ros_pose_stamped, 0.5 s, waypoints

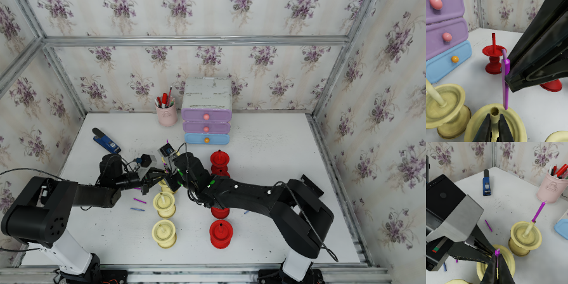R 318 92 168, 63 65 -43, 72 -69 1, 3. L 329 113 104, 37 -89 -26, -92 -39 1, 10. Camera -139 -54 861, 63 -1 -77, -1 -100 1
right_pose: {position: {x: 0.3182, y: 0.0920, z: 0.1684}, orientation: {x: -0.777, y: -0.335, z: -0.492, w: 0.206}}
right_gripper: {position: 0.0031}
left_pose: {position: {x: 0.3293, y: 0.1132, z: 0.1042}, orientation: {x: 0.662, y: -0.435, z: 0.505, w: 0.342}}
left_gripper: {position: 0.0097}

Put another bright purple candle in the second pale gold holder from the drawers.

right_pose: {position: {x: 0.3229, y: 0.0979, z: 0.1800}, orientation: {x: -0.769, y: -0.333, z: -0.504, w: 0.209}}
right_gripper: {position: 0.0000}
left_pose: {position: {x: 0.3294, y: 0.1132, z: 0.1042}, orientation: {x: 0.663, y: -0.435, z: 0.504, w: 0.343}}
left_gripper: {position: 0.0052}
